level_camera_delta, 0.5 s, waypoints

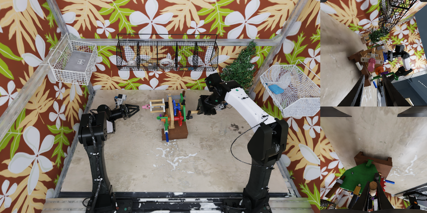R 207 690 545, -32 92 22, 13 27 -95, 15. L -129 733 599, 95 -4 31, 8 -93 -36, 35. Camera 874, 0 77 64, 100 0 0

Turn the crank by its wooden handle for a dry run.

R501500501501500499497 L500505500499500500500
